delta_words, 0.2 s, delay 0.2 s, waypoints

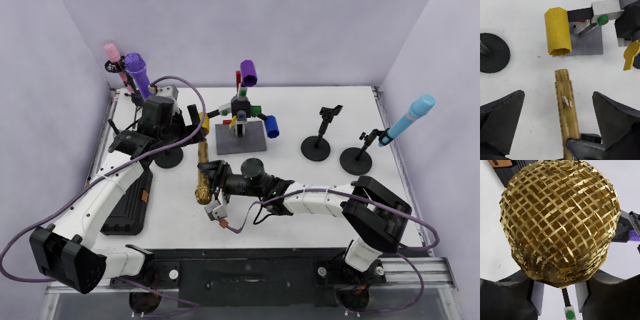R -117 744 405, -96 21 19, -18 -97 15, 34. L -157 687 495, 21 63 75, 95 -32 1, 89. Camera 948, -1 86 51, 100 1 0

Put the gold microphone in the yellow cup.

R left 1 up 2 away 10 tipleft 1 close 34 L left 1 tipaway 0 open 1
